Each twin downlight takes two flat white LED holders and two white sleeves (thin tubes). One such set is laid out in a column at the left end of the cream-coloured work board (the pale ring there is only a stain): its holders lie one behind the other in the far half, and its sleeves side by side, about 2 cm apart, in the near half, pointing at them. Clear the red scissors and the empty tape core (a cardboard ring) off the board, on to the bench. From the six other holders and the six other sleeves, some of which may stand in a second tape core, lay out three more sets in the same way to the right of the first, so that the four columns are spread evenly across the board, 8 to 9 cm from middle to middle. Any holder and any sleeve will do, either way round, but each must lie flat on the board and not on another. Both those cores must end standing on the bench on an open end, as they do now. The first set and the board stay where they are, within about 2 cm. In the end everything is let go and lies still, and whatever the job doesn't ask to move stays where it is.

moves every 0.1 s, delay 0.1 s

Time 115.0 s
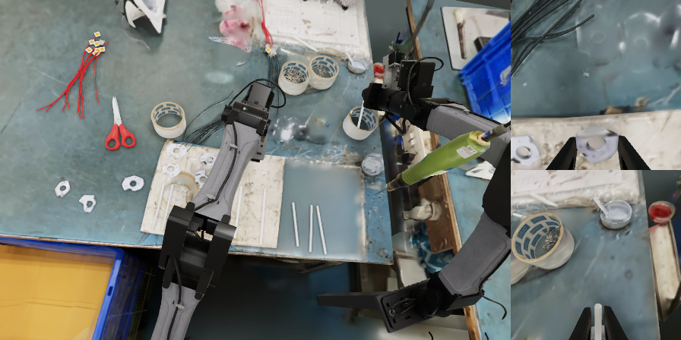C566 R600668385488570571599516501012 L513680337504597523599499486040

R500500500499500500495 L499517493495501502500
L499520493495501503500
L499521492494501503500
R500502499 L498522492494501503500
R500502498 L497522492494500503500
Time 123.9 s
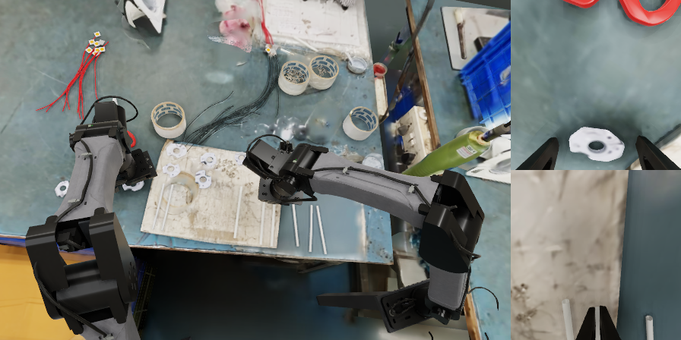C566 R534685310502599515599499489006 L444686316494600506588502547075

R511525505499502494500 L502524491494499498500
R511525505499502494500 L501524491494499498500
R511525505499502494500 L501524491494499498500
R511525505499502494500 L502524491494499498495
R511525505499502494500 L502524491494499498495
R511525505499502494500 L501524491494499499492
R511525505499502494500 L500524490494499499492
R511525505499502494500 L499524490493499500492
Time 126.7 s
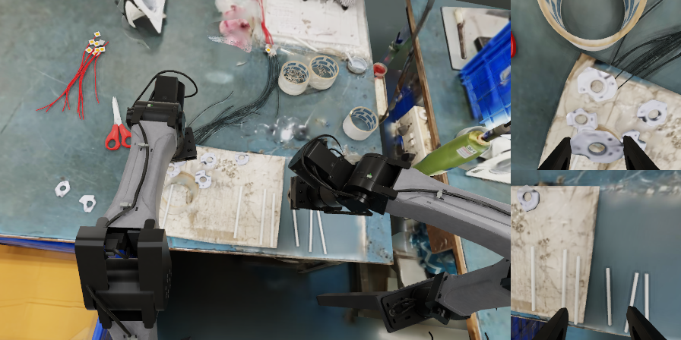C566 R551662299487596524599511508060 L478673329498598519598498520050

R554475435508458504500 L580498494495520502500
R553478438510460507500 L572509488493518503500
R556482445511463509500 L563522482490517504500
R561488461513473509500 L542531479488512505500
R562493472515480510500 L526534480488509505500
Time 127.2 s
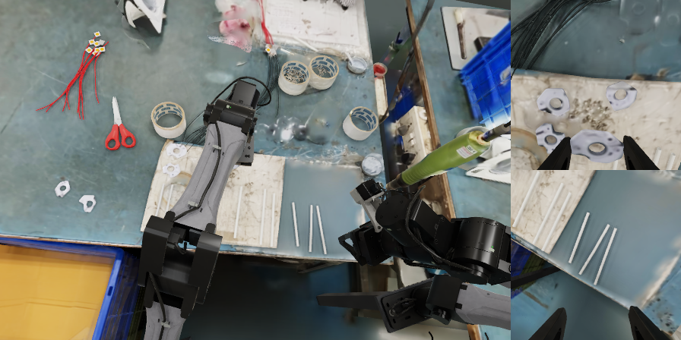C566 R571654278467590528587517546060 L507674329502599517600498498050

R561494490518495508500 L510528484490505505500
R561496501519505506500 L502521488492503504500
R556491512517516502500 L498517491493502504500
R553489520514524498500 L497517492494502503500
R549483525508527494500 L496519491493502503500
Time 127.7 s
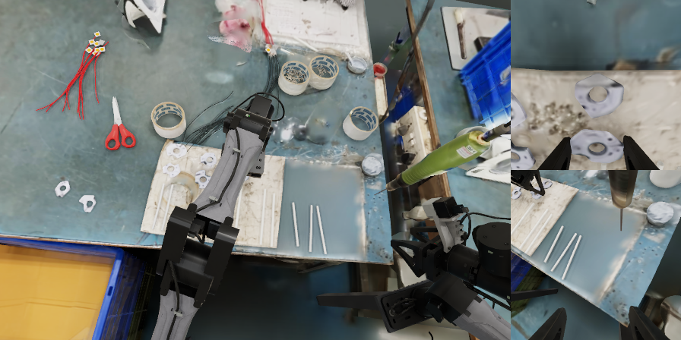C566 R597649279462575554590516540060 L512683325500600508600501493050

R551477530506530493500 L496520489493502504500
R555468535504530492500 L496522488492502504500
R557463537503528491500 L496526487492502504500
R553464531503522491500 L495526487492502504500
R547466525505516492500 L496526487492502504500
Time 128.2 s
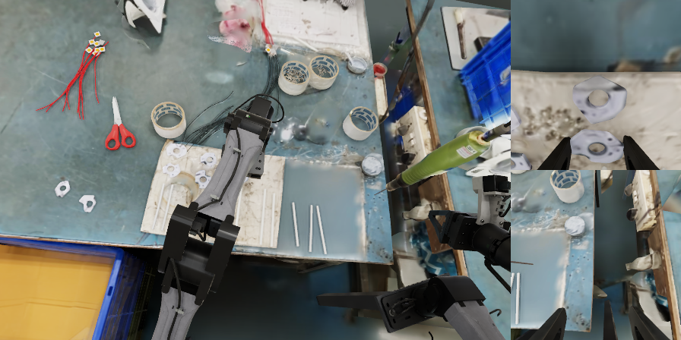C566 R623644292503580560599505488060 L512684325499600507600501493050

R536469518507509493500 L496525487492502504500
R527471514508505494500 L495525487492502504500
R513476511508500495500 L495526487492502504500
R505479510508497496500 L495526487492502504500
R501480508509497497500 L496526487492502504500
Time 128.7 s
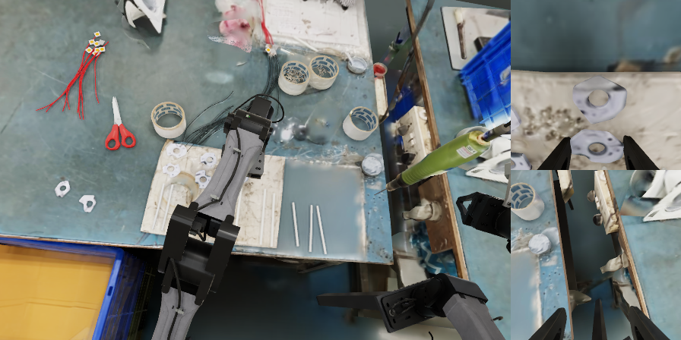C566 R633640295515581557597500475060 L512684325499600507600501493050

R501480508509497497500 L495526487492502504500
R501480508509497497500 L495525487492502504500
R501480508509497497500 L495526487492502504500
R501481508509498498500 L496525487492502504500
R501481507509498498500 L496526487492502504500
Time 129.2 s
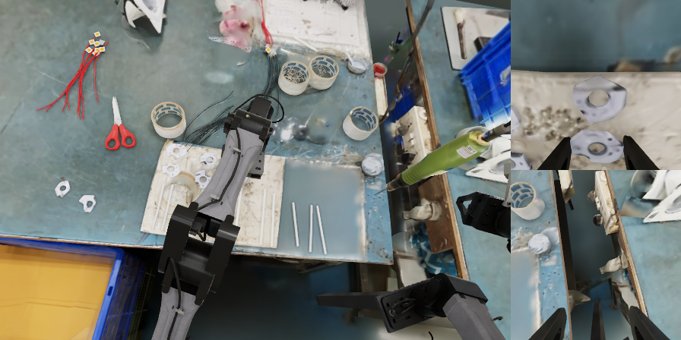C566 R633640295515581557597500476060 L512684325499600507600501493050

R501481507509498498500 L495526487492502504500
R501481507508498498500 L495525487492502504500
R500481507508498498500 L495526487492502504500
R500481507509498498500 L496525487492502504500
R501481507509498498500 L495526487492502504500
R501481507508498498500 L495526487492502504500
R500481507508498498500 L495526487492502504500
R500481507508498498500 L495526487492502504500
R501481507509498498500 L495526487492502504500
R501481507508498498500 L495526487492502504500
R501481507508498498500 L496526487492502504500
R500481507508498498500 L496526487492502504500
R501481507508498498500 L496525487492502504500
R501481507508498498500 L495526487492502504500
R501481507509498498500 L495526487492502504500
R500481507508498498500 L495525487492502504500
R500481507508498498500 L495525487492502504500
R501481507509498498500 L497506492496502503514
R501481507509498498500 L499487496501502501513
R500481507508498498500 L501463499506502499508
R501481507508498498500 L502438503511502497500
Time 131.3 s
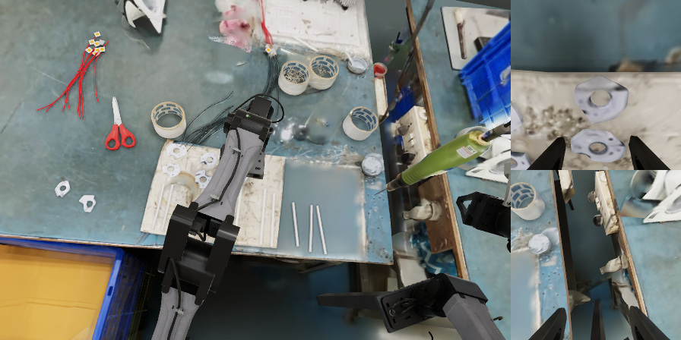C566 R633640295515581557597500476060 L511684325499600507600502493062

R501481507508498498500 L508428500514501496500
R501481507508498498500 L515425496514501495500
R500481507509498498500 L530446483510499495495
R501481507509498498500 L545472471504498495495
R501483506508498498500 L558492458500496495492
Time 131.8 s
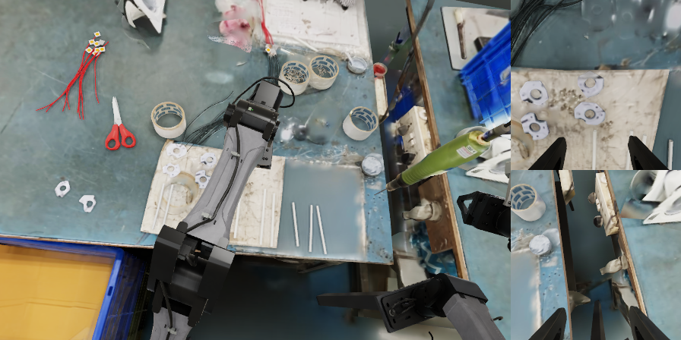C566 R633639295515580558597500476060 L516665325504598520600497493059

R500485505507498498500 L565495456501494494492
R500485505507498498500 L564490454503492492492
R500485505507498498500 L561483456505490490492
R500485505507498498500 L551494459503489492492
R500485505507498498500 L543510462499489495492
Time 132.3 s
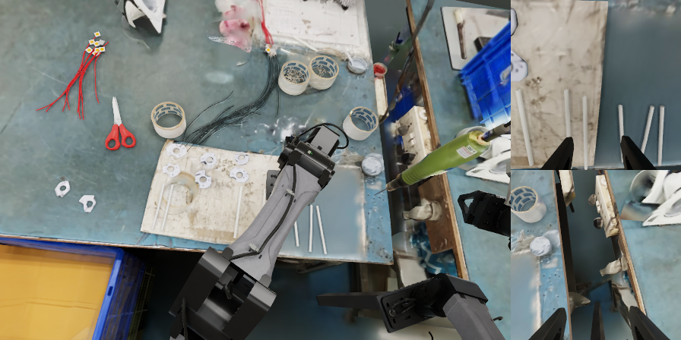C566 R634639296515580558597500476060 L542670302507599515600494497043

R500485504507498498500 L529522470497491498492
R500485504507499498500 L518527476495492500492
R500487504506499499500 L508529485495494502493
R500490503505499499500 L503532490495496503495
R500491503504499499500 L500533491494498504500
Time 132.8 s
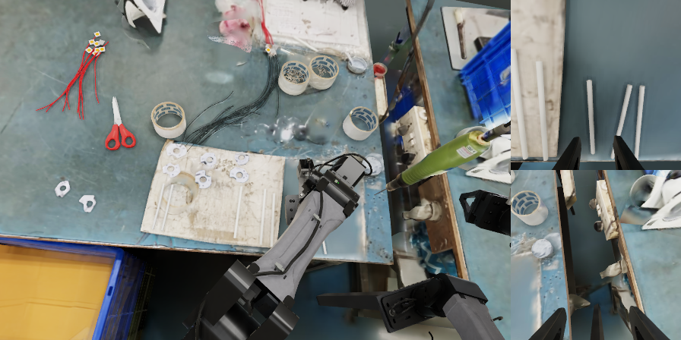C566 R634638296515578560597499477060 L549676294506599512600494504032

R500491503504499499500 L499531491494499504500
R500491503504499499500 L499526491495500504500
R500491503504499499500 L499524491495500503500
R500491502504499499500 L499523491496500503500
R500492502504499499500 L498524490495500504500
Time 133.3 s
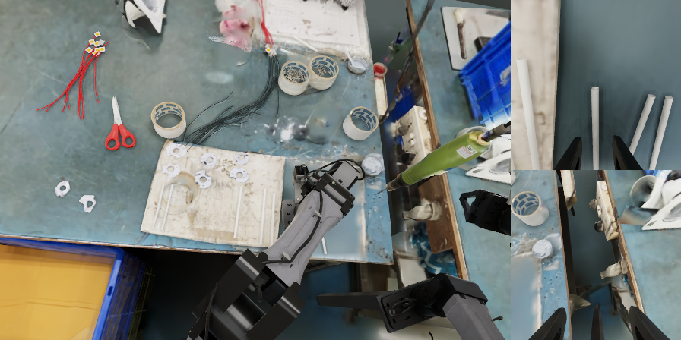C566 R633637296515578561597499477060 L548684293502600508600498506031

R500493502504500499500 L498526489495500504500
R500494502503500499500 L497526489494500504500
R500494501 L498523489495500504500
R501494501 L498523489495500504500
R501494501 L498523489495500504500
R501495501 L498523489495500504500
R501495501 L498523489495500504500
R501495501 L498523489495500504500
R500495501 L498523489495500504500
R500495501 L498523489495500504500
R501495501 L498523489495500504500
R501495501 L498523489495500504500
R501495501 L498523489495500504500
R500495501 L498523489495500504500
R500495501 L498523489495500504500
R500495501 L498523489495500504500
R501495501 L498523489495500504500
R501495501 L498523489495500504500
R501495501 L498523489495500504500
R501495501 L498523489495500504500
R501495501 L498523489495500504500
R501495501 L498523489495500504500
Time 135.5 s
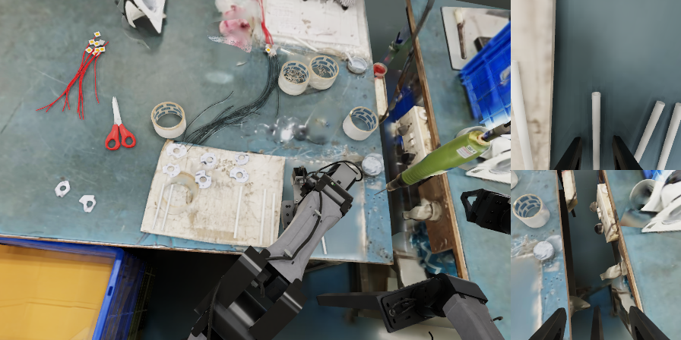C566 R634636297515577562597499477060 L548686293501600507600499506031

R501496501 L498523489495501504500
R501496501 L498523489495501504500
R500496501 L498523489495501504500
R500496501 L498523489495501504500
R501496501 L498523489495501504500
R501496500 L498523489495501504476
R501496500 L498523489495501504476
R500496501 L498523489495501503488
R500496501 L496522489495500504500
R500496501 L496522489495500504500
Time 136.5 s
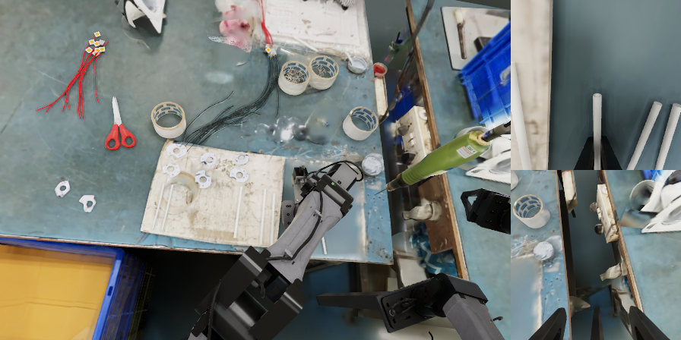C566 R634636297515577562597499477060 L548686294501600507600498506007

R501496500 L496522488495500504500
R501496500 L502480495503500497500
R501496500 L509437502511501490500
R500496501 L500427506513501488500
R500496501 L493418512515502487500
R501496501 L468436517513504492500
R501497501 L446463521509506498500
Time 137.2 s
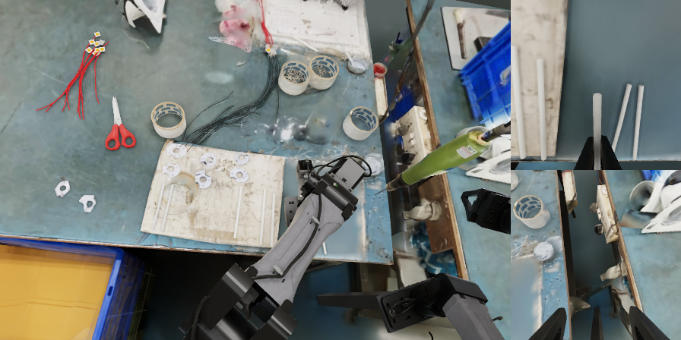C566 R634636297515577562597499477060 L548672294509598516599490505007

R501497500 L420485522506507503500
R500497500 L410492522506509505500
R500497500 L409486515508512504500
R500497500 L412479511511514504500
R501498500 L423483504510515504500
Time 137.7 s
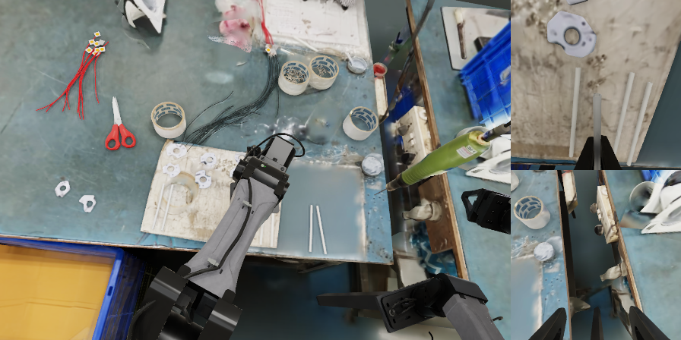C566 R634636297515577562597499477060 L514673300503599515600497502007

R501498500 L433492500508514504500
R501498500 L452505497504513504500
R500498501 L465514495500511504500
R500498501 L482513497499509503500
R500498501 L491514500498507502500
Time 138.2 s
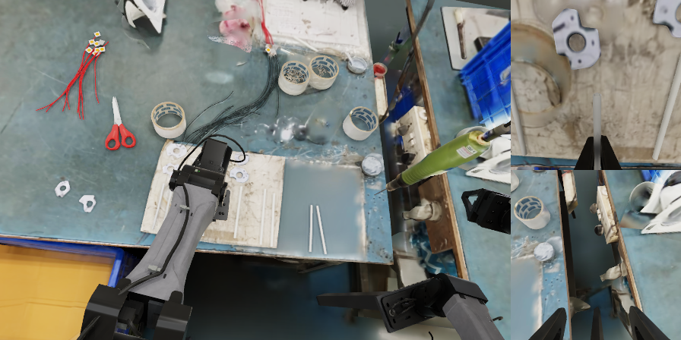C566 R634636297515577562597499477060 L491678297499599513600502493007

R501498500 L495515499497505501500
R501498500 L495517497496503501500
R501498500 L495514497497502501500
L495512497497501501500
L495513496497501501500
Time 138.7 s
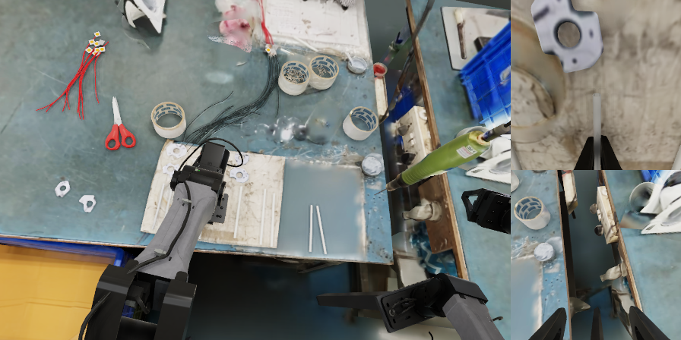C566 R634636297515577562597499477060 L490684296498600508599503488007

L495513495496501501500
L494517493495501501500
L494521492493501502500
L494521492494501502500
L494521492494501501500
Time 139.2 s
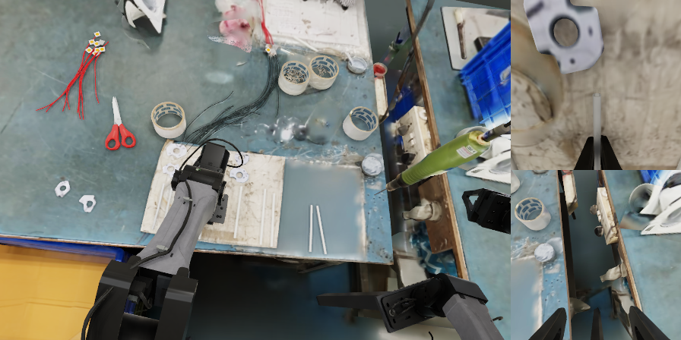C566 R634635297515576563597499477060 L490685296498600506599503488007

L494521492495501501500
L494521492494501501500
L494521492494501501500
L494521492495501501500
L494521492495501501500
L494521492495501501500
L495504497500501500506
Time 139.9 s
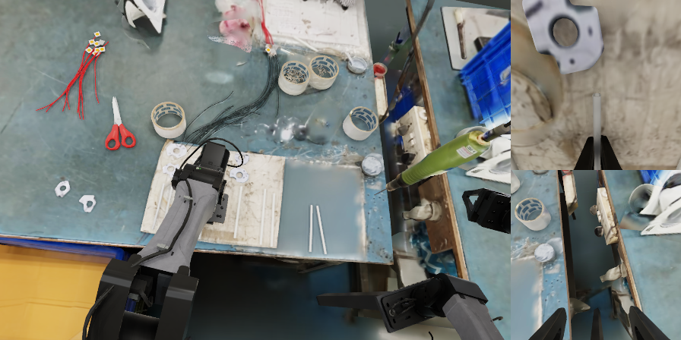C566 R634635297515576563597499477060 L490685296498600506599503488007

L496487503505501499506
L498470506511501498505
L500453510516501497500
L493441517520500496500
L486434524522498496500
